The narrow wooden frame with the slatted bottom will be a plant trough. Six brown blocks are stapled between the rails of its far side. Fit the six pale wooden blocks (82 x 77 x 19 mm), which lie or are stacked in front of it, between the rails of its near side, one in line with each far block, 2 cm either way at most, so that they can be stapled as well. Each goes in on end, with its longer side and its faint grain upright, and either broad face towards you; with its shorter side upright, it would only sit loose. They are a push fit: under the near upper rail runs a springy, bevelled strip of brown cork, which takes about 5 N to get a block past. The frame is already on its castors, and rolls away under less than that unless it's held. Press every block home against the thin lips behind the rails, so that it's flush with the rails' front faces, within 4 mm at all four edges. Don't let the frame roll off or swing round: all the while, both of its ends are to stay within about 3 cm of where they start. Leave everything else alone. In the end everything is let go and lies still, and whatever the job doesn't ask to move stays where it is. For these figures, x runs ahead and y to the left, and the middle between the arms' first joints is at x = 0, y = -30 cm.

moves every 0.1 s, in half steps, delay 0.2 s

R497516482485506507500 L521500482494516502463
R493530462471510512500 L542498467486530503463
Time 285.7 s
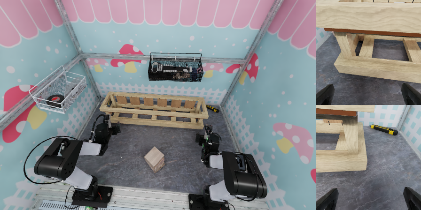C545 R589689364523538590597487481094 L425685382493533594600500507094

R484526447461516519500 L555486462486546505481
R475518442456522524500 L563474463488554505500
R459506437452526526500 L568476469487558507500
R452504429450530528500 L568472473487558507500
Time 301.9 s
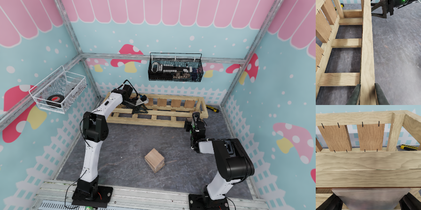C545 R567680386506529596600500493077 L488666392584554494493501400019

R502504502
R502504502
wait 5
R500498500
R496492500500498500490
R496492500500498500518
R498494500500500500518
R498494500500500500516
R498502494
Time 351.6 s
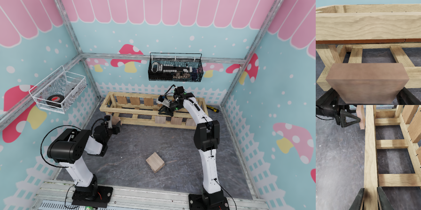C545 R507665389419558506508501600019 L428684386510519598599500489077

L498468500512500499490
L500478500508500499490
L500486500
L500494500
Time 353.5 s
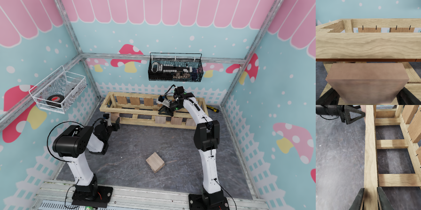C545 R507665389419559506508501600019 L427681391507509599600500493077

L507552510474502502490
L505554508466502503490
L506558506460502503490
L508558501458502503490
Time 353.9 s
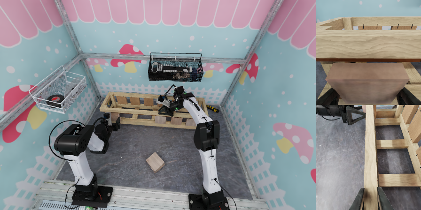C545 R507665389419559506508501600019 L426682392506510599600500494077

L508556501458502503490
L508548505462502503490
L509538509466502503490
L509522515478504502490
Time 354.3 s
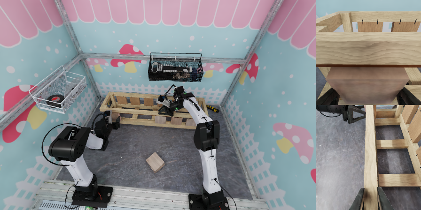C545 R507665389419559506508501600019 L426682393506519598600500494077

L510506521488504501490
L510506521494504500490
L508504519
L507504517
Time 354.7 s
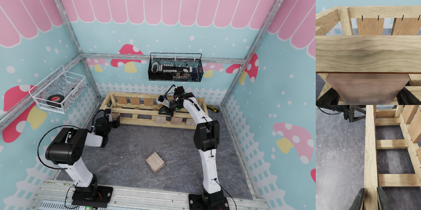C545 R507665389419559506508501600019 L427682395506525597600500494077

L507504515
L509504513
L509504513
L507504513
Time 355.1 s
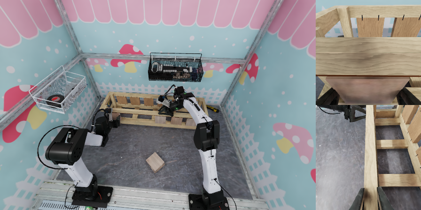C545 R507665389419559506508501600019 L427682395506526596600500494077

L509504513
L507504513
L507504510
R498500496 L506504506
R498500494 L506504502
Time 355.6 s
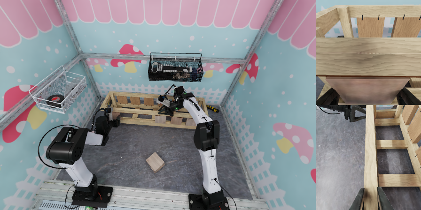C545 R508665390419558507509501600019 L427682397506526596600500493077

R497500492 L504504502
R499500492 L502504500
R499500492 L502504500
R499500492 L502504500
R497500492 L502504500
R498500494 L502504500
R500498494 L502504500
R498498496 L502504500
R498498496 L502504500
R498498496 L502504500
R498498496 L502504500
R498498496 L502504500
R498498496 L502504500
R498498496 L502504500
R500498496 L502504500
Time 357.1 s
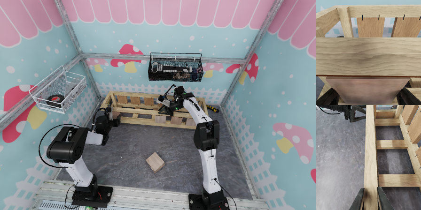C545 R508665390419558507509501600019 L427682397507526596600500493077

R498498496 L500502500
R498500496 L496502500
R500500496 L496502500498500500518
R500500496 L500502500498500500518
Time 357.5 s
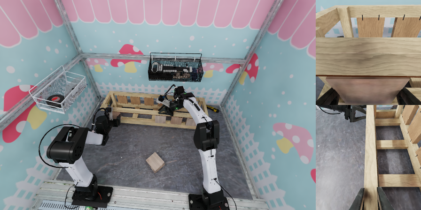C545 R508665390419558507509501600019 L427682397507526596600500493077

R500498496 L502502500498500500516
L497508492
R496500504 L493512490
R496500504 L493512490
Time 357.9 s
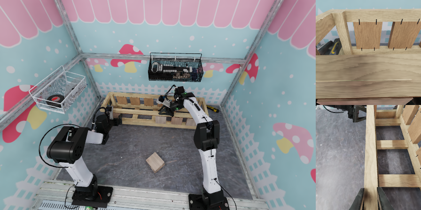C545 R508665389419558505506501600019 L428680398509525596600500491093

R496500504 L493510483
R496500504 L492510475
R496500504 L488524455490494501500
R496500504 L485530439486494499500
R496500504 L489526435473488494500
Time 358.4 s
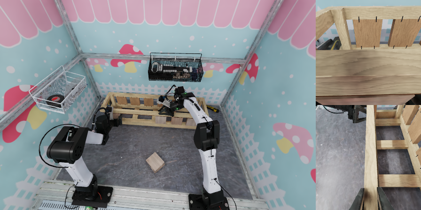C545 R508665389419558505506501600019 L428682397508527596600500491093

R496500504 L493522436465484489500
R496500504 L507516433457478485500
R496500504 L518520424451476484500
R496500504 L534522417446474482500
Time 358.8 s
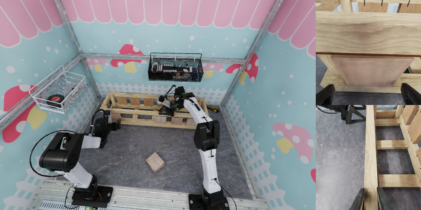C545 R508665389419558505507501600019 L426685389504538592600497497093

R496500504 L537516415446470482500
R496500504 L524518428457474487500
R496500504 L524518426459474489500
R496500504 L528518424459474489500
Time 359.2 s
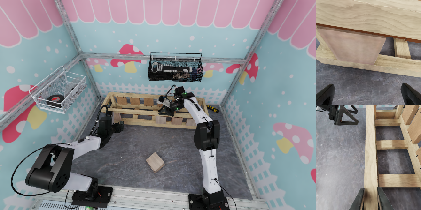C545 R508665389419558505507501600019 L435684379502556583599488506093

L527508432467476489500
L537498433471476488500
L537500429471474488500
L539498433471476490500
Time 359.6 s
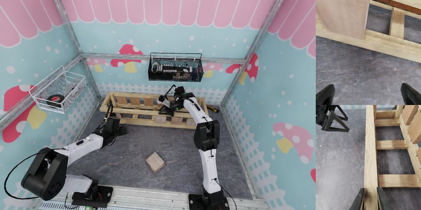C545 R508665389418558505507501600019 L442686370500570571597484516093

L545498432471478488500
L543502432471476490500
L545508430469478490500
L547512430467478493500
